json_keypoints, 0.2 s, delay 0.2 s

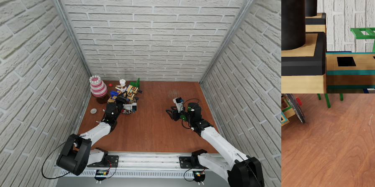R 302 -145 180, 65 61 -46, 59 -78 -20, 50. L 379 167 234, 93 -36 -1, 0 3 -100, 63. Camera -115 67 889, 62 0 -79, 1 -100 1
{"right": {"points": [224.2, -218.0, 235.0, 281.2, -117.5, 187.2, 322.6, -172.1, 173.0]}, "left": {"points": [267.4, 209.6, 235.3, 379.5, 167.9, 192.4, 379.3, 165.1, 275.7]}}

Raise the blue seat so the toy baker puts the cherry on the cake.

{"right": {"points": [201.0, -263.5, 269.5, 285.7, -191.0, 213.0, 307.3, -257.4, 203.9]}, "left": {"points": [267.6, 209.7, 235.2, 379.7, 167.4, 212.9, 379.5, 165.9, 255.4]}}
